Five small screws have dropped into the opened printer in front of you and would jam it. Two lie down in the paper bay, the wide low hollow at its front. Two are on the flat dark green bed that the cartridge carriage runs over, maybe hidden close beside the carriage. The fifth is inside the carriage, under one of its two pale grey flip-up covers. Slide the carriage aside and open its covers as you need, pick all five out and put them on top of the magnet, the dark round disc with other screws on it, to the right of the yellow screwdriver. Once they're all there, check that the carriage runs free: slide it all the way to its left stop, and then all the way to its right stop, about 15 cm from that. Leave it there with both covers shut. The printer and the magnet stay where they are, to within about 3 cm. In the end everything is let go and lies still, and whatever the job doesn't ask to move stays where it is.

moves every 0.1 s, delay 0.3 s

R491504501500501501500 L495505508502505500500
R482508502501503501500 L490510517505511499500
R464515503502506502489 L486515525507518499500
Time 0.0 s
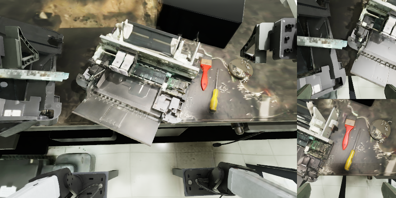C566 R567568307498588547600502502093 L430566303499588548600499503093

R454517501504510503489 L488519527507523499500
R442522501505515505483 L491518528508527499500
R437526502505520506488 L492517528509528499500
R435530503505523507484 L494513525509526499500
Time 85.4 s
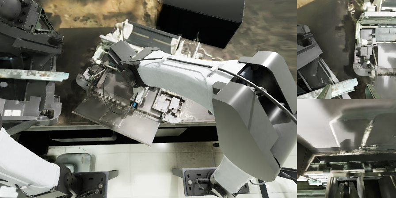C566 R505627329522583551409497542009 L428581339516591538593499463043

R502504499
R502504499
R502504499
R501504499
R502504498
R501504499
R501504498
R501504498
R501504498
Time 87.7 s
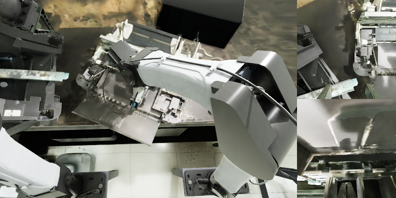C566 R505627330522583551409498542004 L428581339516591538593499463043

R484463482503500503500
R481459482506501505500
R478457480506500507500
R482459489508501508500
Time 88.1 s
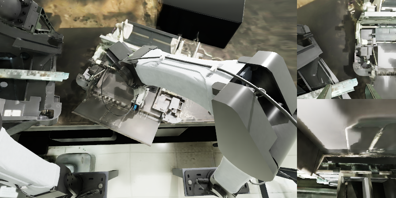C566 R506625325527584546410505543004 L428581339516591538593499463043

R487462496509502508500
R490468500508502507500
R492472501508501506500
R493473503508501505500
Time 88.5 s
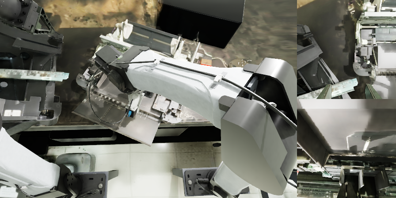C566 R502621318526585545409505542004 L428581339516591538593499463043

R493473503507500505500
R494473503507500505500
R494474503507500505500
R495477503507500504500
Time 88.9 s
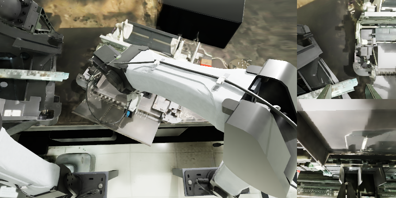C566 R502620318525585545410504543004 L428581339516591538593499463043

R498486503505500502500
R500494502
R502499501
hold
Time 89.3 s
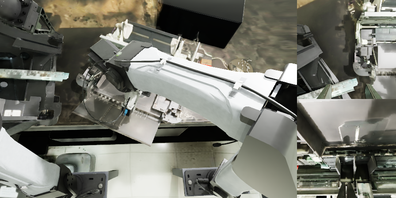C566 R500614318521584550410497543004 L428581339516591538593499463043

hold
hold
hold
R511500493497507501500
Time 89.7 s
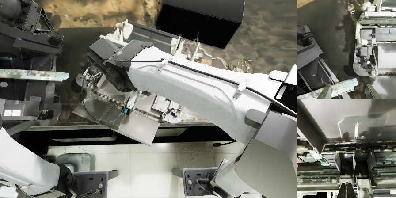C566 R500613319522583551410497543004 L428581339516591538593499463043

R521498487494514503500
R537494480491526507500
R546491475489535512500
R560491482490541515500
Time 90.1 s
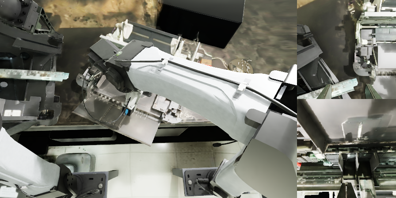C566 R504613316526584547411502547004 L428581339516591538593499463043

R566495487492542516500
R574503497493538513500 L510500500
R578511502492533510500 L521501500
R578514508492529508500 L539502499
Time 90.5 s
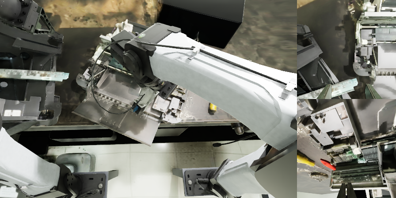C566 R523607312532590529435498576004 L428581339516591538593499463043

R576514510492526507500 L556500497
R573515516493523507500 L571494495
R569517524494522507500 L577491494503498500500
R565520536497518505500 L579492494503496500500
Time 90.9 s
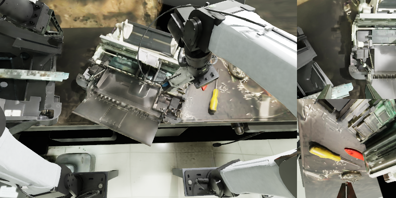C566 R553607315534593514471496596004 L438585341517592535592498461043

R563524543500516502500 L578495494502495500500
R560525548501514500500 L576497494501494500500
R559527550501514499500 L574499497501493500500
R555529548502514498500 L568499503502493500500
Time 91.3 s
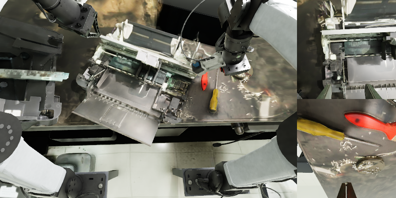C566 R577610326534594505498495600004 L467584340519591536591498458043

R554529544502515497500 L562501506502493500500
R543535532498512498500 L551503506502493500500
R535542523495510500500 L543504505502494501500
R520546508491506502500 L528512505499495503500
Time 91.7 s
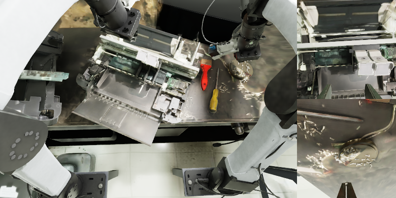C566 R596615343537593504513490599004 L493585339520591536591497458043

R511546500490504503500 L516520506497496505500
R505538495491502503500 L507526507495497506500
R504530496494502502500 L504527506495498506500
R504522496496502502500 L504519505497499504500
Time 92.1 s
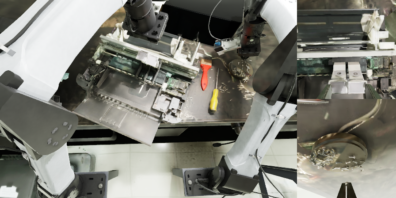C566 R603625349538593497520495598004 L504590340518592534592497461043

R504518496496502502500 L503512503499500503500
R504518496496501502500 L503503502
R504518497497501502500 L502499502
R504518496496501502500 L502499502
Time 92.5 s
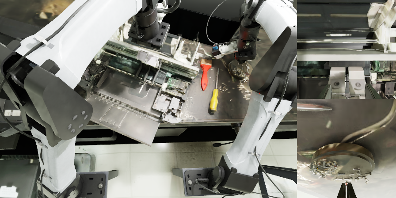C566 R603628349537593495521497598004 L505599341513595528593498463043

R504518495496501502500 L502499502
R503516496497501501500 L502499502
R502509498 L502499502
R500504498 L503498501
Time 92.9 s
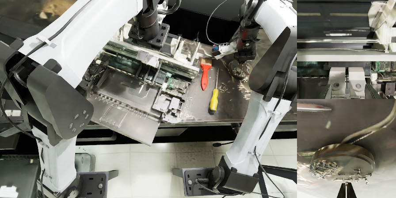C566 R603631348537593493521499598004 L505599341513595528593498463043

R499504498 L502499500
R499504498 L502499500
R499504498
R499504497
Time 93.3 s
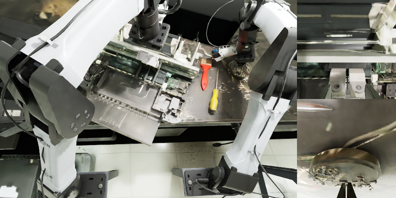C566 R604632348536593492522500598004 L505598341512595529593500462043

R499503498
R499502498
hold
hold
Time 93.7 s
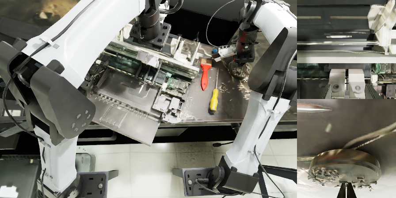C566 R604633348536593492522500598004 L505598342512595530593500462043

hold
hold
R500499501500500501514 L496502490
R500499501500500501509 L491504481
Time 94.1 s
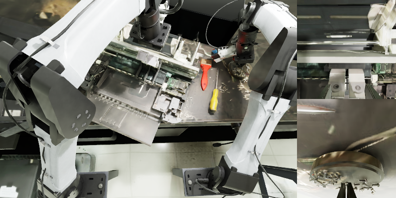C566 R604633347536593491522501598004 L505598342512595530593500462043

L486508470
R500498502 L484502466
R501486504504500499500 L485504467503499498500
R501474506507500498500 L486511470
R501465506508500498510 L488521475
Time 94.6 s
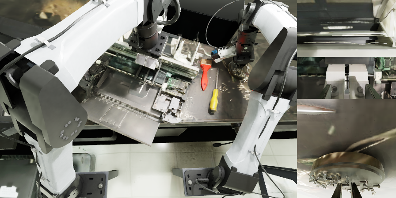C566 R604633347536593491522501598013 L503605335511596528593501462043

R501457505510500498510 L489527480
R501452508512500497521 L492526486
R501450507513500497517 L494523490
R501454505512500497524 L495514493
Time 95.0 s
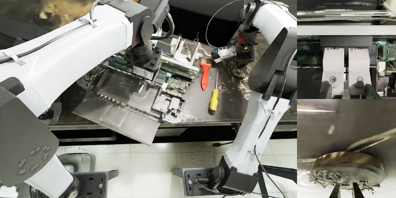C566 R604632347536593491522500598022 L500612329512595530593500462043

R500457503510500498517 L496509494
R500460502509500498524 L495508494
R500460501509500498516 L495508493
R500457502510500497523 L495499493498500501511
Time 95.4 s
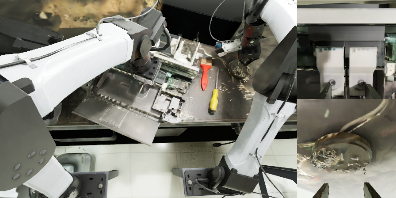C566 R604623349538592499522492597054 L500617328512594531593500463043

R500454502511500497516 L496490494498500501511
R500457502510500498515 L496489497498500501522
R500462501509500498508 L500487505501500499517
R500469502508500498500 L502490508502500498525
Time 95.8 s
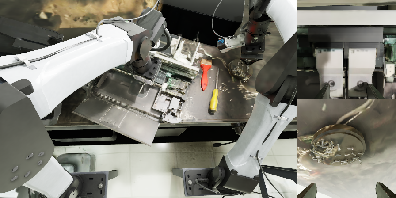C566 R605617349539592503522487597085 L499617327511595529593501462053

R500472501507500498500 L501496507501500499517
R500474500506500499500 L500508506500500500514
R499475500506500499500 L500515506500500500507
R499475500506500499500 L499521505
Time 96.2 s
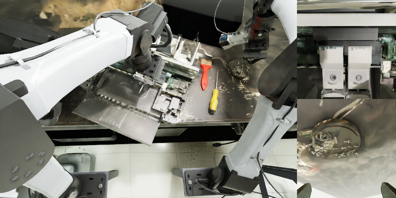C566 R605614350540592506522485596092 L500614328512595530593501462086

R500475500506500499500 L497527503
R500479500505500499500 L494529498
R500487500 L493528495496500502500
R500496500 L494519495497500501500
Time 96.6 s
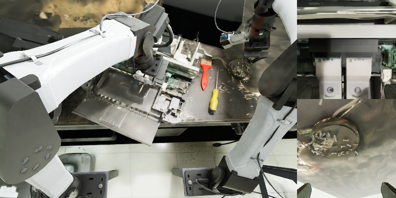C566 R605611350540591508522482596092 L502617331513594533593500462092

L494512496
L494509496
L494508495
L494508495
